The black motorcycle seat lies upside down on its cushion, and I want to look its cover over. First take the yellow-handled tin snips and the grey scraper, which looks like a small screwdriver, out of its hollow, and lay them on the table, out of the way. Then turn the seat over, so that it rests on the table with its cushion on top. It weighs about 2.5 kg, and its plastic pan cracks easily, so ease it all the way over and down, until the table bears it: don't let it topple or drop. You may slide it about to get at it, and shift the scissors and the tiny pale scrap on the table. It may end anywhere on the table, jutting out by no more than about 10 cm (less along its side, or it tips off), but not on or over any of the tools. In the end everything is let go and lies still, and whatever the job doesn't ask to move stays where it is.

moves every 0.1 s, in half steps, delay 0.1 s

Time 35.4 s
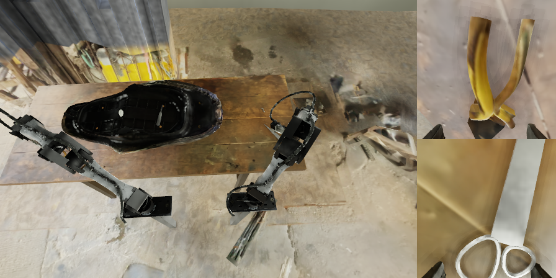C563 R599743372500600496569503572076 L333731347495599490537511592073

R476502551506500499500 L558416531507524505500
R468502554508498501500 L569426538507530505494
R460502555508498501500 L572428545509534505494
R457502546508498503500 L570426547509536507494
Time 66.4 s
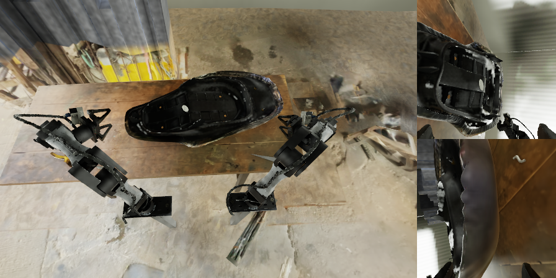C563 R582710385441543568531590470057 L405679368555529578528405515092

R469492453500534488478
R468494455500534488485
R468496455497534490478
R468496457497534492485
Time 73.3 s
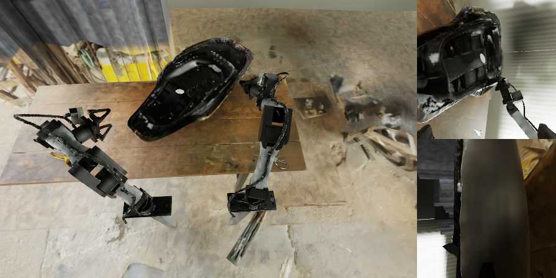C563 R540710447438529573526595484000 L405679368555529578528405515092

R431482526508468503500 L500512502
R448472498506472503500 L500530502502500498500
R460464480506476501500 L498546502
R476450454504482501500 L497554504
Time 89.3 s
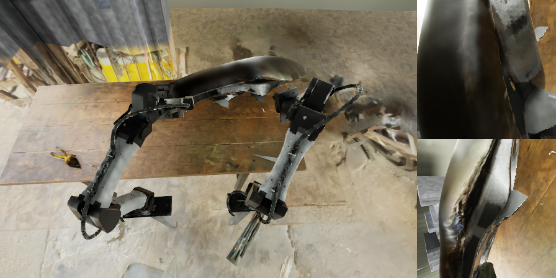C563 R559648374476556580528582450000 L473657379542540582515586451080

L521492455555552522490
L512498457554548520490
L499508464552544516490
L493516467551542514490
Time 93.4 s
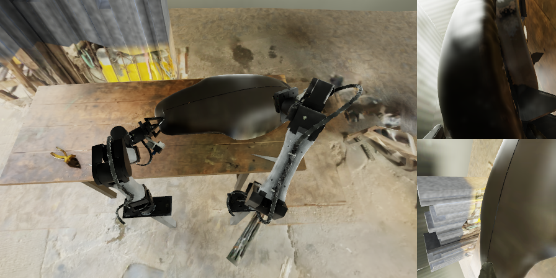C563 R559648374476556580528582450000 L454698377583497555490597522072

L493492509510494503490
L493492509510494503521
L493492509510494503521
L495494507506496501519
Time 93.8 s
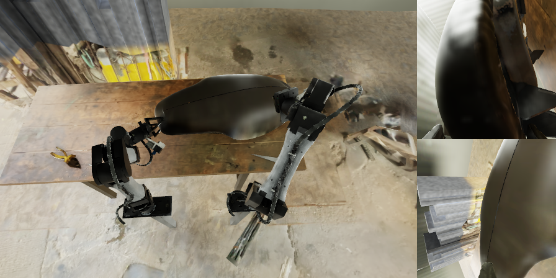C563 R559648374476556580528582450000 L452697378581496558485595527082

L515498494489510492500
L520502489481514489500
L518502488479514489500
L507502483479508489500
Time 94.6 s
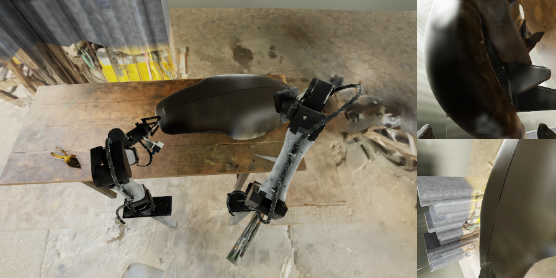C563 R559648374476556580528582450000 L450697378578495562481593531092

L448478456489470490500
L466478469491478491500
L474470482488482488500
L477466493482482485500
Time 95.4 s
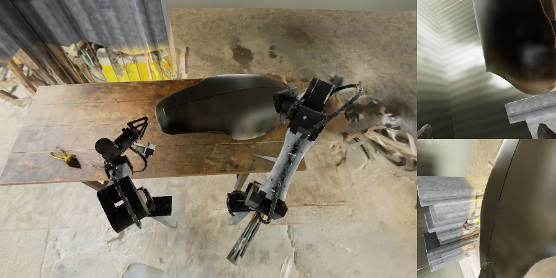C563 R559648374476556580528582450000 L439684369563494578473592529092

L489510508484494486500
L491502505490496488500
L492500503491496491500
L493498503493498491500
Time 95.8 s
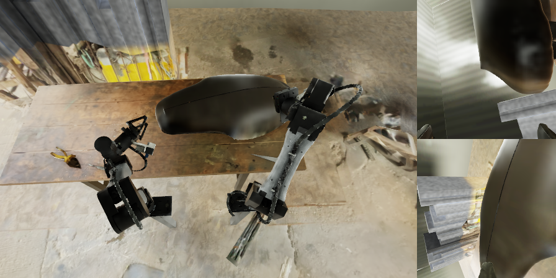C563 R559648374476556580528582450000 L439685369561496579476594524092

L493496503493498493500
L496496501495498493500
L498496502
hold
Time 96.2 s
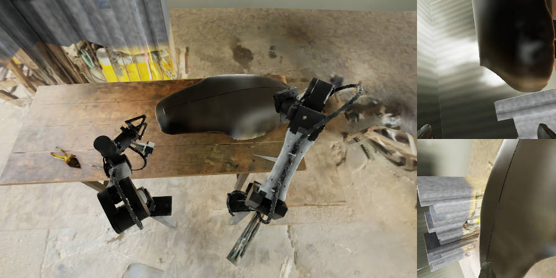C563 R559648374476556580528582450000 L438685370560496580478595521092

hold
hold
hold
hold
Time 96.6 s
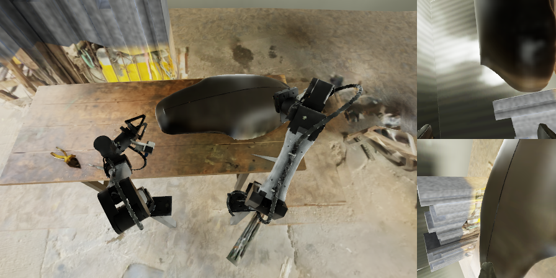C563 R559648374476556580528582450000 L438685370560496580479596520092

hold
hold
hold
hold
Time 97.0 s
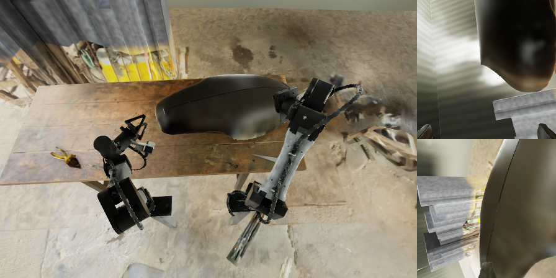C563 R559648374476556580528582450000 L438685370560496580479596520092

hold
hold
hold
hold
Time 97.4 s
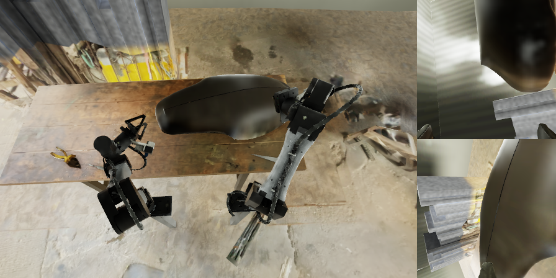C563 R559648374476556580528582450000 L438685370560496580479596520092

hold
hold
hold
hold
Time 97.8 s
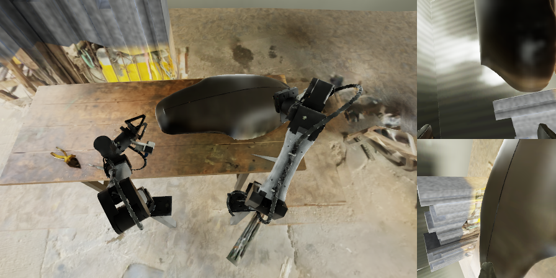C563 R559648374476556580528582450000 L438685370560496580479596520092

done
